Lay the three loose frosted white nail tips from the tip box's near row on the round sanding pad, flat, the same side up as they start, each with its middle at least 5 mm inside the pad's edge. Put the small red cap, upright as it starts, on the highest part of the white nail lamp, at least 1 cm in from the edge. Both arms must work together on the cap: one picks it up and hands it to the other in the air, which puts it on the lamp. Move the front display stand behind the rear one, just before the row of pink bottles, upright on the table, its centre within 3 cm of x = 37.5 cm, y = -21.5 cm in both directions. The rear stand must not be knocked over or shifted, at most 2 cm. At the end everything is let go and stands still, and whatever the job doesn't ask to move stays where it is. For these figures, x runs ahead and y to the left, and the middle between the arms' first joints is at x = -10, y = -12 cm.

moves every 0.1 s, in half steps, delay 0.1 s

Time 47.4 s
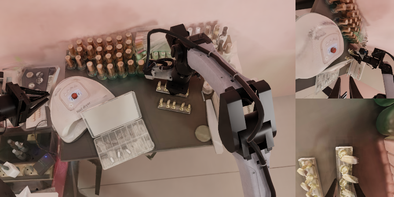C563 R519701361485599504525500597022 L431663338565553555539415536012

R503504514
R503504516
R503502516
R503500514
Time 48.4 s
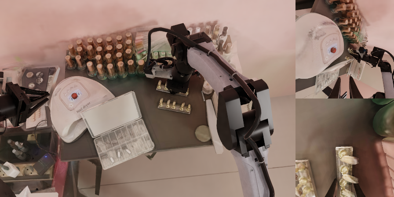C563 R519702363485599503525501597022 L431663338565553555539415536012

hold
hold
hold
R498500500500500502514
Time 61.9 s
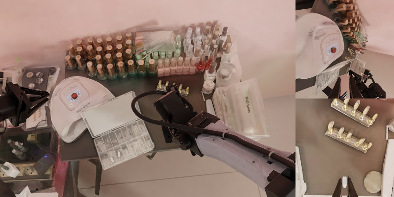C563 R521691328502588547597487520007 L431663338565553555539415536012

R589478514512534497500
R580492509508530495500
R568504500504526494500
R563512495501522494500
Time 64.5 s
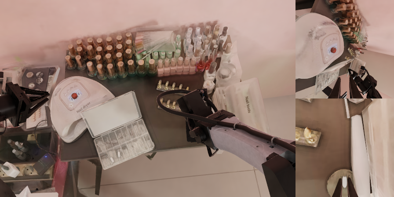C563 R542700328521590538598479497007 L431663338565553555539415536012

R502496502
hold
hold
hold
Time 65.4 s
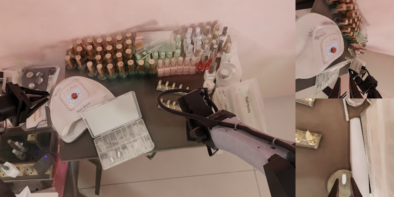C563 R542699328521590539598479497016 L431663338565553555539415536012

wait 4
R498496502
R498490504504500502500
R489460511516500505500
R481432516527500508500
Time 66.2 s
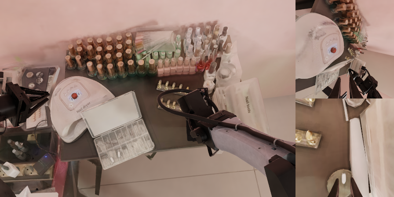C563 R542698328520589540598479497016 L431663338565553555539415536012

R455440504515498509500
R431466488499496510500
R413486481487496511500
R401490487489498515500
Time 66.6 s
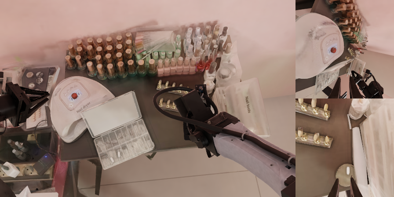C563 R536690327517587546598482498016 L431663338565553555539415536012

R397500483485498515500
R398508477483498515500
R425508486487500513500
R425506484487500513500
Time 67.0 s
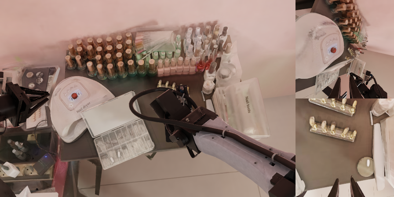C563 R523688324512590541599486502016 L431663338565553555539415536012

R418506479483500513500
R398508475481496514500
R421510481485498513500
R423510479485498513500
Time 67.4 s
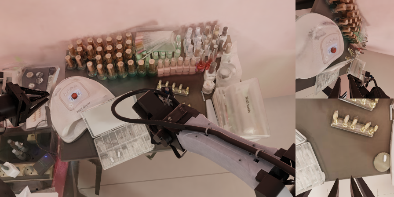C563 R512687322507593536599491504016 L431663338565553555539415536012

R418510475483498511500
R400510469481496512500
R424512475483498511500
R424510475483498511500
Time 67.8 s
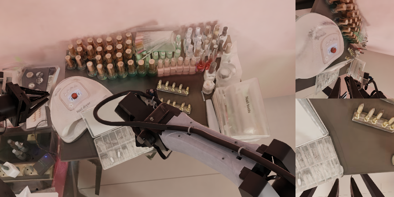C563 R501687318502595530600495507016 L431663338565553555539415536012

R418510473481498510500
R398510467479496512500
R424514471481498508500
R428518472481498508500
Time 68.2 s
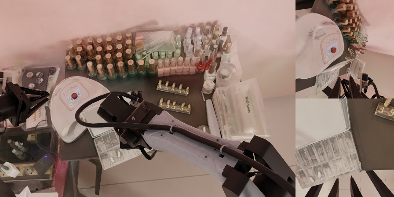C563 R490687316498597524600500509016 L431663338565553555539415536012

R430522472481498508500
R424524469481496510500
R433524466481496508500
R448520471482496504500
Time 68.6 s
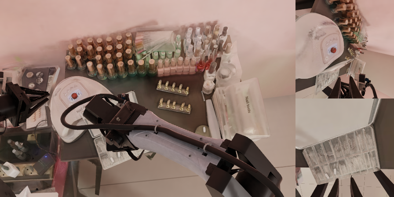C563 R481688313493598519599505511016 L431663338565553555539415536012

R462526477484498501500
R471532481486500497500
R479538482486500495500
R481536482488500495500
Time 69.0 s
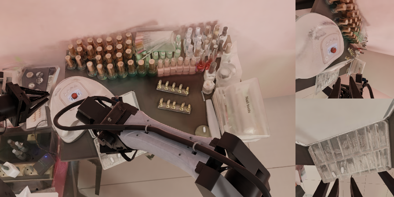C563 R478690311494599515599505511016 L431663338565553555539415536012

R481534482488498495500
R479532482488498495500
R479532484488498495500
R481528484490500497500
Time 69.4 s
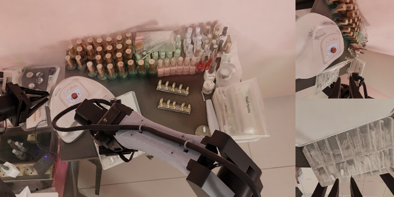C563 R477693311497599512599502511016 L431663338565553555539415536012

R483522485492500499500
R483518487492500499500
R485518487492500499500
R485518487492498499500
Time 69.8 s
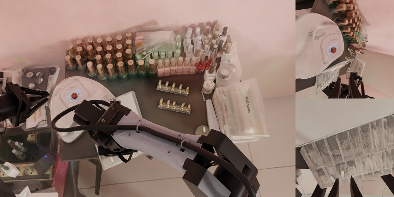C563 R477694310497599511599501511016 L431663338565553555539415536012

R485518487492498499500
R489516487494498499500
R493508491
R494502497
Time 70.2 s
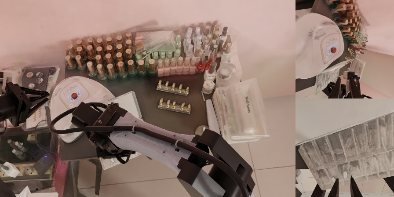C563 R476696309498600509599501511016 L431663338565553555539415536012

hold
hold
hold
hold
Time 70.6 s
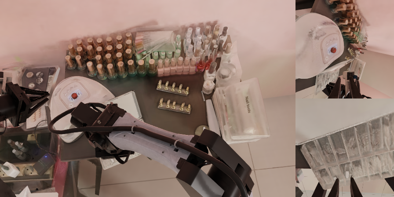C563 R475696309497600508599502511016 L431663338565553555539415536012

hold
R502506498498500498500
R504512498
R502512500
R502512498498500498500
R504514498498500496500
R504516498
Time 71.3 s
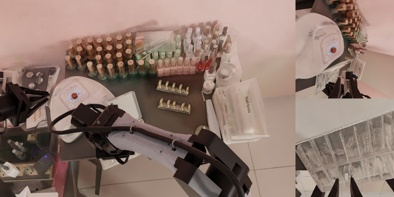C563 R475698308499600507599500511016 L431663338565553555539415536012

R504514498498500498500
R502508500
R502506500
R502504500
